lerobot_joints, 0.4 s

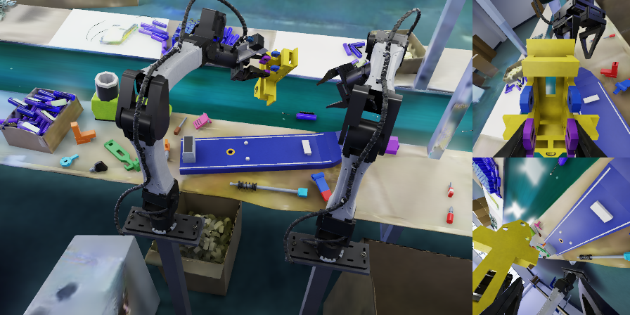R joints -10 97 96 -83 -45 32, 335 -161 242, 20 68 -71, -57 -51 -65, 64. L joints -11 88 78 -28 53 60, 365 9 290, 30 -88 -37, -89 -12 -44, 49. Camera -579 -89 970, 66 12 -74, 19 -98 0
{"right_j1.pos": -10.3, "right_j2.pos": 97.2, "right_j3.pos": 96.4, "right_j4.pos": -83.4, "right_j5.pos": -44.7, "right_j6.pos": 31.9, "right_grip.pos": 68, "left_j1.pos": -11.3, "left_j2.pos": 87.7, "left_j3.pos": 78.3, "left_j4.pos": -28.4, "left_j5.pos": 53.3, "left_j6.pos": 60.4, "left_grip.pos": 52}

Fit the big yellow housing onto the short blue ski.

{"right_j1.pos": -24.6, "right_j2.pos": 83.6, "right_j3.pos": 76.8, "right_j4.pos": -73.7, "right_j5.pos": -34.5, "right_j6.pos": -9.8, "right_grip.pos": 68, "left_j1.pos": -22.4, "left_j2.pos": 93.3, "left_j3.pos": 86.1, "left_j4.pos": -50.7, "left_j5.pos": 26.0, "left_j6.pos": 58.5, "left_grip.pos": 6}
